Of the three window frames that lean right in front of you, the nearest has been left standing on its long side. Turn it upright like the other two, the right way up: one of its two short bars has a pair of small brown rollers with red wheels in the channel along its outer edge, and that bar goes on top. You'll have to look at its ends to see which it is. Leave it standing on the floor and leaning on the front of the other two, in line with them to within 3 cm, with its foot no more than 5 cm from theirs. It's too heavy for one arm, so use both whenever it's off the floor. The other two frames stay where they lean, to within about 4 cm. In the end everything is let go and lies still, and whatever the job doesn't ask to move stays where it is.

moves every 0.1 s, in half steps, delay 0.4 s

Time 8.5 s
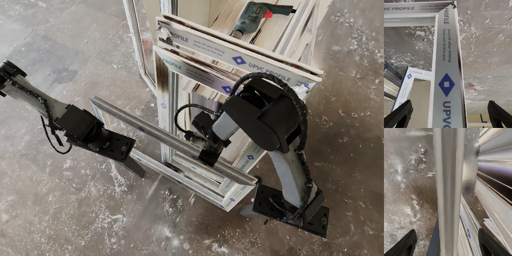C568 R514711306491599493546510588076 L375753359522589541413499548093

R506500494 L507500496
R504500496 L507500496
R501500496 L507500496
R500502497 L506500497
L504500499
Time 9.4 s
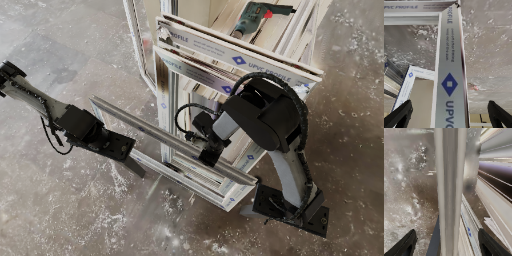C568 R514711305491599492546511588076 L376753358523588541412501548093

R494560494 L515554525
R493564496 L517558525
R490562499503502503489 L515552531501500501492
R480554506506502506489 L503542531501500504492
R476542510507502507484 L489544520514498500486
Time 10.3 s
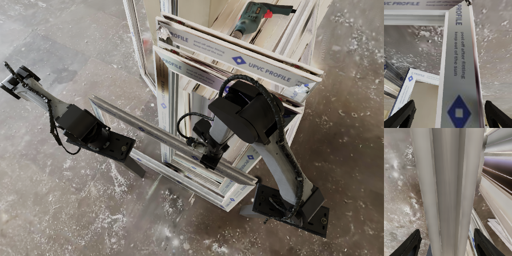C568 R516724304494599489547513587063 L381765361526588540412504548083

R464480443503502503484 L502492510507508501485
R467478448499500504461 L506492506506508500460
R478482468499502504464 L513492501503506497460
R484482488497502506465 L516488507504504493460
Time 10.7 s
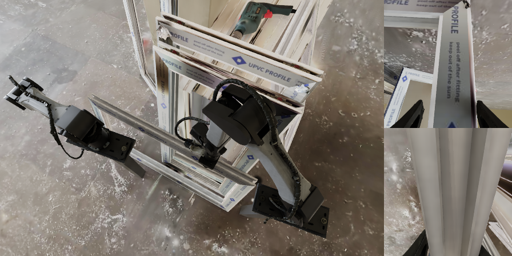C568 R513726303493599492547511588042 L378771360526584547410503544062

R482480493493502510466 L519486512506504491460
R480470495493502510466 L519474518508502489460
R476460496495502511490 L520462522508502486490
R475452498496502510490 L522450524511502483490
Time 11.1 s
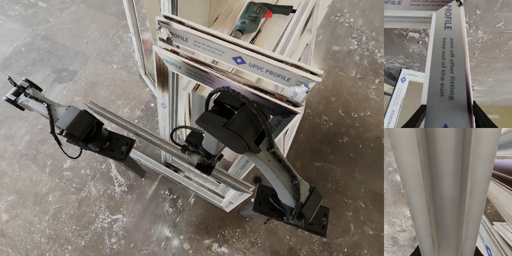C568 R510725297493599491547511587035 L376771361525584548411501545050

R475444498497504511490 L523438528514500483490
R469438500499502513490 L517426531514500483490
R463432506502502516490 L510414535517498483490
R455430515507502518490 L498404542518498484490
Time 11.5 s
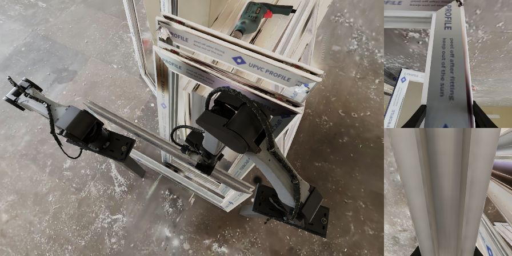C568 R510725296492599490547513587034 L376771361525584548411501545050

R447428521510504521490 L489396548520496486490
R441428524512504522490 L484390551520496486490
R437428525513504524490 L482384555522496486490
R435426526515504525490 L480376558524494487490
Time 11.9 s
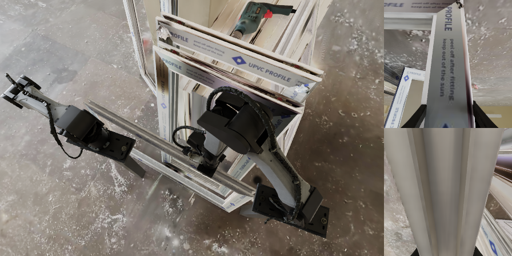C568 R512724294493599488547514587034 L379767360525584548411500547050

R434424528515504525490 L478368560525494485490
R434424531516504527490 L478362560527494487490
R433424532517504528490 L477356561528494485490
R437430528516504527490 L484374557527494484490
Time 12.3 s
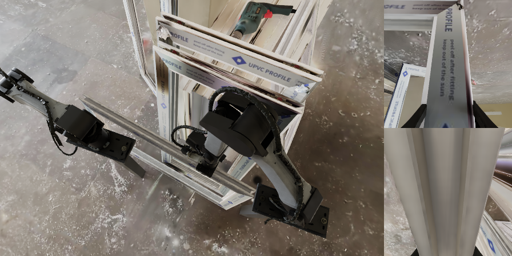C568 R510721295490599490547513587034 L376758362523584550412497547050

R438430529516504527490 L487374557527494484490
R437428531517504528490 L487370557527494484490
R438428529517504528490 L488368555527494484490
R437428531516504529490 L487358560528494485490
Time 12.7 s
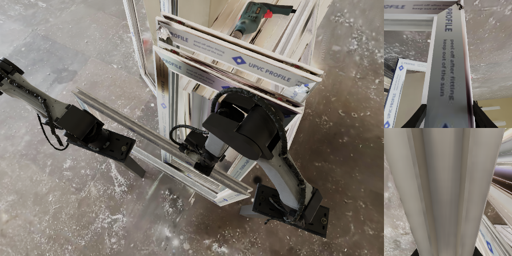C568 R507717296486599494547512587034 L371746365520583553412491547050

R435428535517504531490 L485352561529494487490
R437430534517504531490 L488356561528492485490
R438430532517504534490 L491352561531494485490
R438430532517506534490 L495348559531494485490
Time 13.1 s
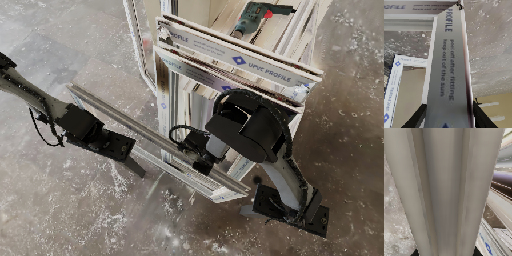C568 R505715297482598497547511588034 L369736367517582555413486548050

R438430532517504534490 L499354555529494484490
R435428532518504536490 L499348555531494485490
R435428532518504536490 L502344555531494485490
R438428532518504536490 L504348554531494485490
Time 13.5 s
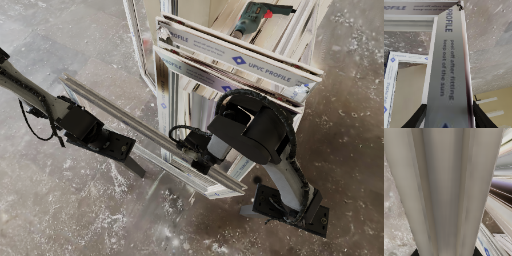C568 R503712298477597501547510588034 L366724370513581557414480548050

R437428531519504538490 L505346552532494484490
R437428531518504539490 L508344552532494484490
R437430531518504539490 L511348549532494484490
R434428531519504541490 L511342549534494485490
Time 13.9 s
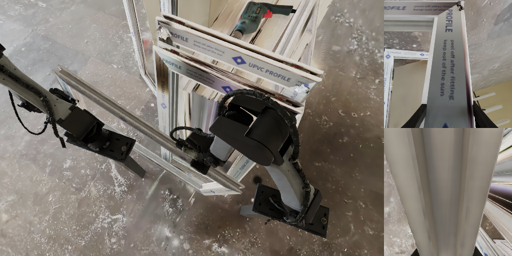C568 R501711299471596505547509588034 L364711372508579560416473547050

R433428532519504544490 L511338549535494487490
R435430529518504539490 L512364545532494484490
R435430529516504538490 L512370545531494483490
R433432529516504541490 L512364545532494484490
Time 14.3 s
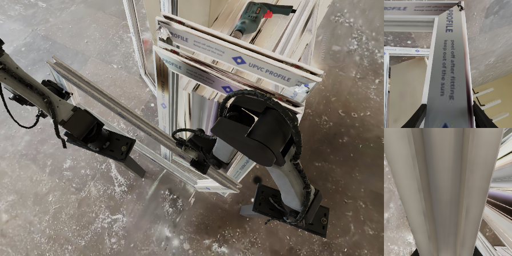C568 R500709300465593509547509588034 L363698374505578563418467547050

R433430529519504544490 L516348544534496485490
R433432532518504542490 L515360542534494485490
R430432532518504542490 L515364545535496484490
R430434532519504544490 L518360545537496485490
